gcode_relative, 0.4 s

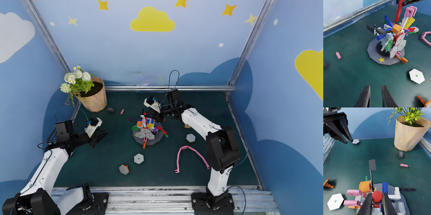R 372 22 230, 12 90 -42, 99 -13 1, 12. L 286 238 189, 59 -65 -47, -74 -67 0, 19. Camera -122 -54 889, 63 0 -77, 0 -100 0

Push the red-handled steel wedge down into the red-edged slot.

T1 G91 G1 X-0.7 Y0.4 Z-7.0 A0.7 B-0.3 C0.0 S0.0
T2 G91 G1 X0.0 Y0.0 Z0.0 A0.0 B0.0 C0.0 S18.3
